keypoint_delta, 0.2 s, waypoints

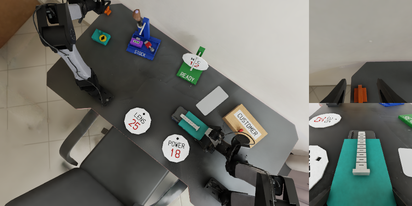R 229 934 37, -68 45 58, 64 0 76, 82. L -252 858 704, 53 52 67, 78 0 -62, 51. Camera 952, 0 98 19, 100 0 0

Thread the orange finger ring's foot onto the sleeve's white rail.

R500500500511500513489500487 L493521494491504508495504498
